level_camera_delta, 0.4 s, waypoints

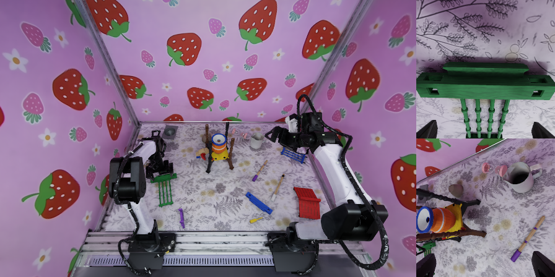R 304 603 497, -40 69 60, 85 52 -4, 93. L -250 822 419, 4 99 -16, 97 0 23, 91. Camera 882, -1 77 64, 100 1 0

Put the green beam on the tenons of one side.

R500500500500500500501 L500500492495499499501
